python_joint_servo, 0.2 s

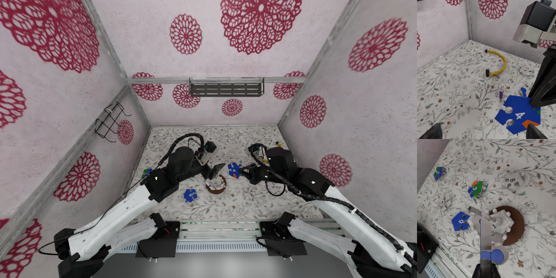R joints 39 56 63 -48 -14 23, 196 -89 273, 41 65 -64, 51 -75 -43, 8. L joints -47 60 60 -18 9 2, 223 20 333, 52 -79 -32, -83 -55 0, 74. Camera -56 59 799, 64 0 -77, 0 -100 0
right.servo_j([0.673, 0.982, 1.106, -0.839, -0.250, 0.395])
right.gripper.move(0.008)
left.servo_j([-0.821, 1.054, 1.041, -0.318, 0.163, 0.038])
left.gripper.move(0.074)

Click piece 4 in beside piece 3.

right.servo_j([0.671, 0.864, 0.955, -0.845, -0.176, 0.308])
right.gripper.move(0.000)
left.servo_j([-0.832, 1.105, 1.115, -0.460, 0.128, -0.046])
left.gripper.move(0.068)
